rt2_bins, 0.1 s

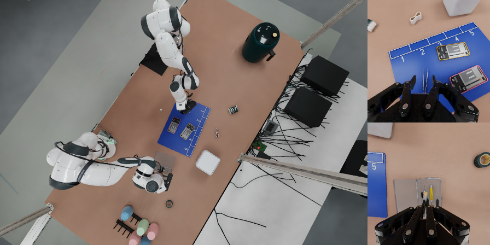R 486 -430 93, -1 2 -100, 24 -97 -2, 7. L 401 109 59, 38 -10 -92, -25 -97 0, 52. Camera 513 -136 1423, -7 10 -99, 84 54 0

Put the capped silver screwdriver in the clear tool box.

0 128 128 128 128 128 128 255 128 128 128 128 128 127 107
